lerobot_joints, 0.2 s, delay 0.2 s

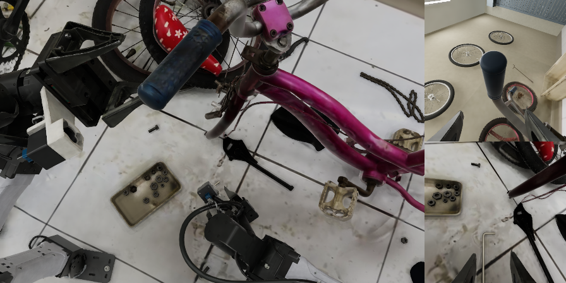R joints 68 74 40 -13 28 6, 200 -27 123, 67 39 -63, 67 -70 27, 37. L joints -18 75 89 31 56 32, 240 88 608, 12 -91 40, -25 -42 -87, 69. Camera 52 -32 963, 31 5 -95, 16 -99 0
{"right_j1.pos": 67.8, "right_j2.pos": 73.5, "right_j3.pos": 40.4, "right_j4.pos": -13.2, "right_j5.pos": 28.1, "right_j6.pos": 5.8, "right_grip.pos": 40, "left_j1.pos": -17.5, "left_j2.pos": 75.3, "left_j3.pos": 89.5, "left_j4.pos": 31.3, "left_j5.pos": 56.2, "left_j6.pos": 31.9, "left_grip.pos": 75}

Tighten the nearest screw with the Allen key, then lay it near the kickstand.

{"done": true}
